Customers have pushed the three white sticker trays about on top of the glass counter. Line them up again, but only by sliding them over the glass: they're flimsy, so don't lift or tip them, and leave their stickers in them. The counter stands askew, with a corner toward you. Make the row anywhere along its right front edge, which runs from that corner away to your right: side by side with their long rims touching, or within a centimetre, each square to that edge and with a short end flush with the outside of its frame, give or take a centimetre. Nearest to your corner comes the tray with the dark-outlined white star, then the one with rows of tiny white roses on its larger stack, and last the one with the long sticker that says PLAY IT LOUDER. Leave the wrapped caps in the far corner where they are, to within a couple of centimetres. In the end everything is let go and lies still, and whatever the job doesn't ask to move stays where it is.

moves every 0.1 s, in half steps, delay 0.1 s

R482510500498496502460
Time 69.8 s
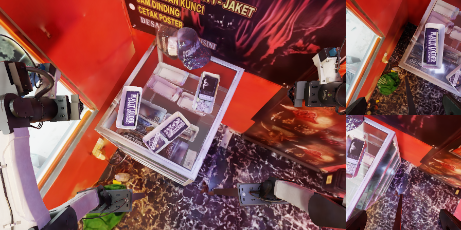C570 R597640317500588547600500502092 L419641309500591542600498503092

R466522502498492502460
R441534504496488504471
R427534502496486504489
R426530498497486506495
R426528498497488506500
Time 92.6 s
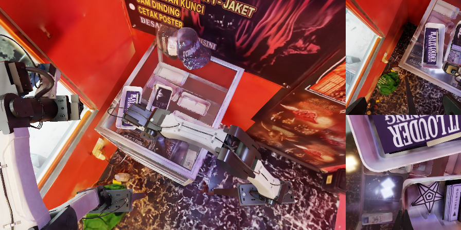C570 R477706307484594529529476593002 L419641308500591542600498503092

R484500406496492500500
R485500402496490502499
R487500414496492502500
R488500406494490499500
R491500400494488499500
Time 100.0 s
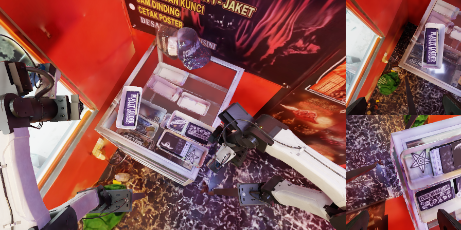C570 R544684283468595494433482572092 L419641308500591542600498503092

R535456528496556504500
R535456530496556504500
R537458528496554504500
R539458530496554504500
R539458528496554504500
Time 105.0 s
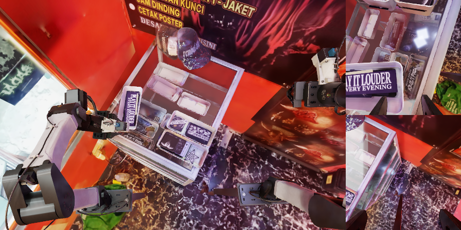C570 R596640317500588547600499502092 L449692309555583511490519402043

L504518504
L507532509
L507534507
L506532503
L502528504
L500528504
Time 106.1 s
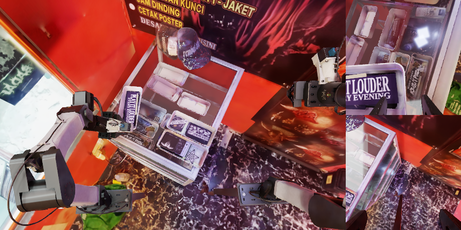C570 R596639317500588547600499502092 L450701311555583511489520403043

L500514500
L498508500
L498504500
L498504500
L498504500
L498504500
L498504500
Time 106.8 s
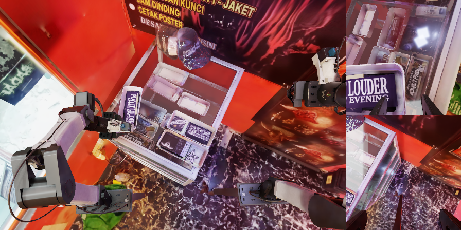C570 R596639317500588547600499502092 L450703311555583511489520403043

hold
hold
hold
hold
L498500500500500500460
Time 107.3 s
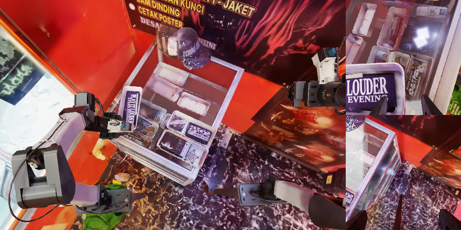C570 R596639317500588547600499502092 L450703311555583511490519402043

L498500500500500500460
L498500500500500500482
hold
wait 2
L509500505500496500499
L521500510500490500499
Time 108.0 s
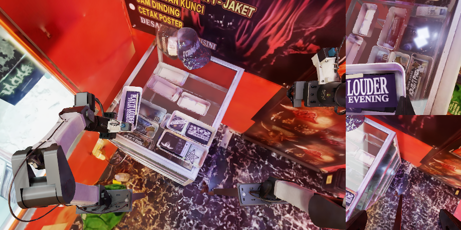C570 R596640317500588547600499502092 L451703312555583511490520402002

L540500519500482500499
L554500520496476502499
L564500523492470501499
L565500527492464503499
L565500531492460503499
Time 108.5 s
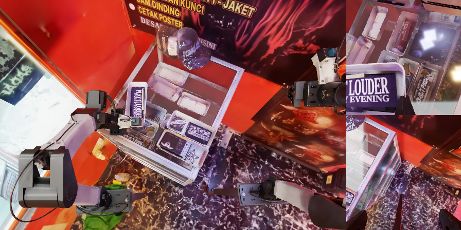C570 R596640317500588547600499502092 L462703318554582519500523403002

L563500533492458503499
L560500537492456503499
L562502543492454503499
L563500549494454503499
L564500555494454503499
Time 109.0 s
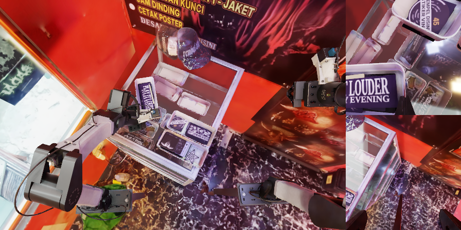C570 R596640317500588547600499502092 L477703325549582529520521404002

L562500557496454504499
L562500559496452504499
L538500542496462502499
L540500541496462502499
L549500544498460502499
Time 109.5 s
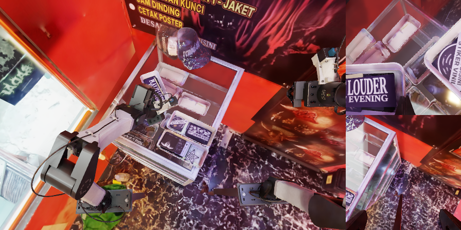C570 R596640317500588547600499502092 L489703333542583537538521410002

L542500539498466502499
L548500536498466500499
L556500538498464500499
L547500531498470500499
L553500526498468500499
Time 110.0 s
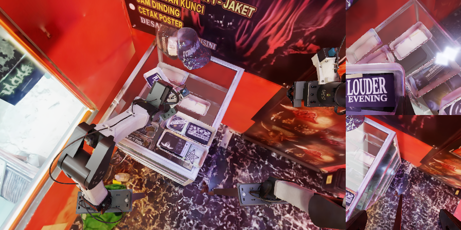C570 R596640317500588547600499502092 L501703340534583544553521418002

L562500523498464500499
L552500520498470500499
L559500511500470500499
L566500505500466500499
L554500504500472498499
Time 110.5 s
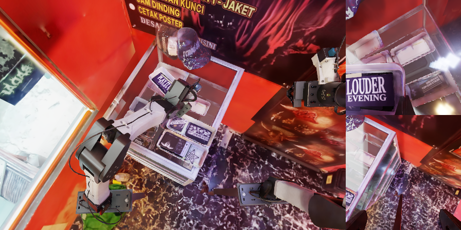C570 R596640317500588547600499502092 L512703342525584548566521428002

L561500495500472498499
L563500491500470500499
L555500494502474500499
L562500485502474498499
L564500481502472500499
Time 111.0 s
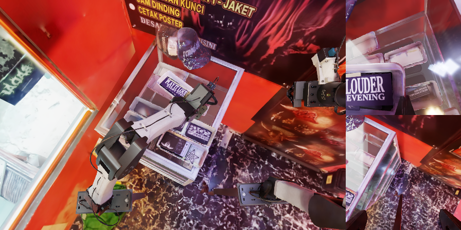C570 R596640317500588547600499502092 L524703340518584551575521437002

L554500486502476498499
L559500478504478498499
L561500473502476498499
L552500482504478498499
L556500468504482498499
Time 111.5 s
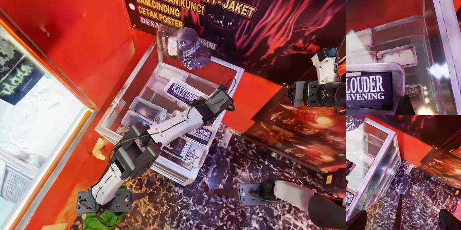C570 R596640317500588547600499502092 L536703334512584553582521447002

L550500463504482498499
L546500467504484498499
L540500464504488498499
L530500467504492498499
L523502472504492498499
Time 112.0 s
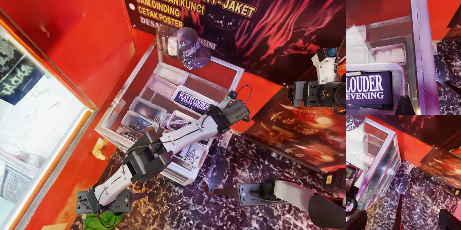C570 R596640317500588547600499502092 L543703328509584553585521452002

L521502474504494500499
L521502478504494500499
L518502484
L514502483
L514502483
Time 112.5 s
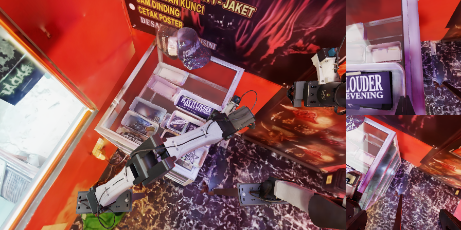C570 R596640317500588547600499502092 L546703323508584554586521454002

L512502481
L512502479
L512502483
L509502489
L507502493
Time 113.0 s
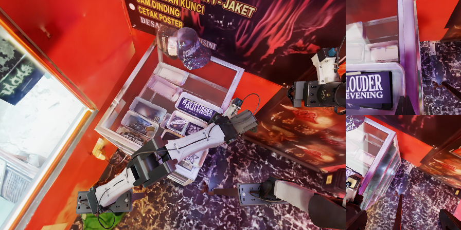C570 R596640317500588547600499502092 L547703321508584554587521455002

L507502495
L507502495
L504502496
L504502498
hold
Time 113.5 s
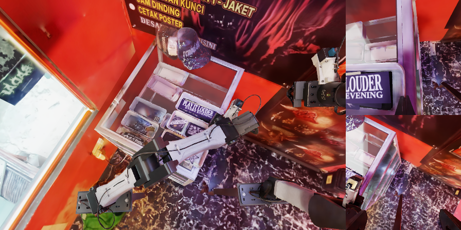C570 R596640317500588547600499502092 L548703320507583555587522456002

hold
hold
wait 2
L498502502500502500540
L498502502500502500540
L498500500500502500524
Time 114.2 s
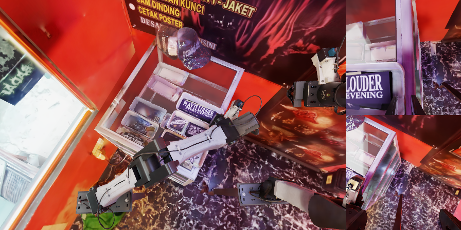C570 R596640317500588547600499502092 L548704320506583555587523456040

L500494502
L500492502
L500492500
L498492500
L506472501
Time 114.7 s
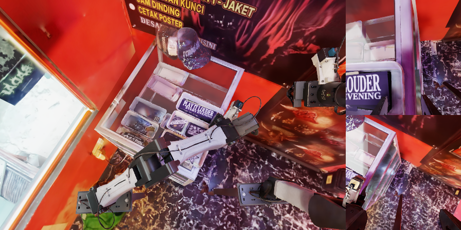C570 R596640317500588547600499502092 L548705320506583555586523455041

L512450501
L524408501
L538380502503500492500
L511380489503498492540
L481396476503498492540
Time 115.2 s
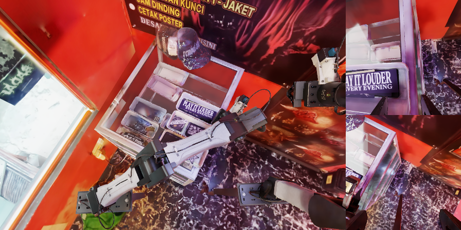C570 R596640317500588547600499502092 L550689319506584554586523454062

L440410463502498496530
L414392456503496492512
L424386463506496487506
L441398471506496487500
L468438484505496491500
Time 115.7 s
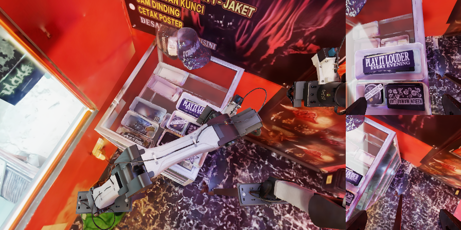C570 R596640317500588547600499502092 L536674311506584554585524454092

L485470490503496494500
L492486495
L494484495
L496480498
L496480498
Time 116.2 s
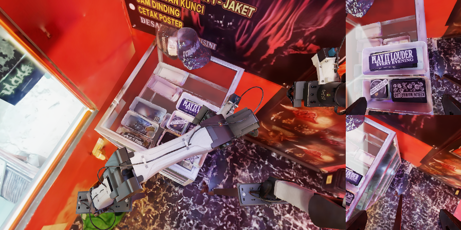C570 R596640317500588547600499502092 L534673311506584554586523454092

L496480498
L496480500
L496484500
L496492502
hold
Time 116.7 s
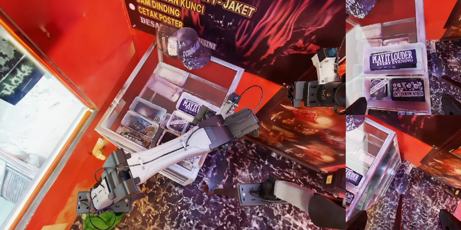C570 R596640317500588547600499502092 L534670310508583555587521455092

hold
hold
hold
hold
hold
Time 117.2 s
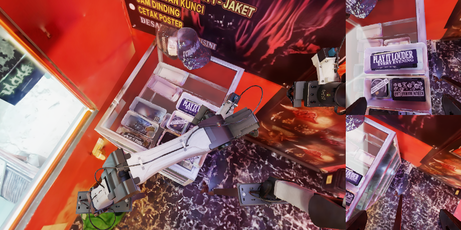C570 R596640317500588547600499502092 L534670310507583555587522456092

hold
hold
hold
hold
hold
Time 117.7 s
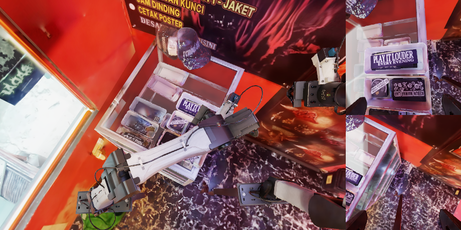C570 R596640317500588547600499502092 L534670310507583555587522456092

hold
hold
hold
hold
hold
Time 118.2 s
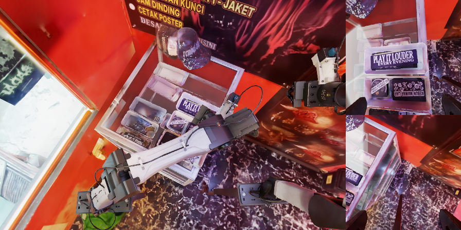C570 R596640317500588547600499502092 L534670310507583555587522456092

done
